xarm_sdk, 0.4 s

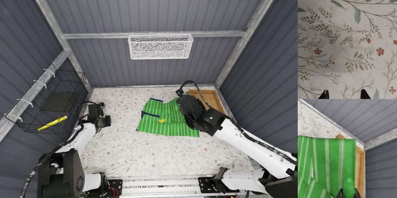R 341 -170 288, 86 -28 -43, 10 -73 67, 12. L 356 338 89, 57 4 -82, 8 -100 1, 37. Camera -54 60 794, 64 -1 -77, -2 -100 -1
right.set_servo_cartesian([340.8, -170.0, 287.8, 122.8, -36.9, 50.8])
right.set_gripper_position(105)
left.set_servo_cartesian([356.1, 337.6, 89.3, 179.6, -34.9, 4.8])
left.set_gripper_position(340)

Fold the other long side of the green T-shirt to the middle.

right.set_servo_cartesian([375.4, -177.1, 390.4, 104.5, -38.4, 70.1])
right.set_gripper_position(0)
left.set_servo_cartesian([356.0, 337.5, 89.1, 179.7, -34.9, 4.8])
left.set_gripper_position(341)
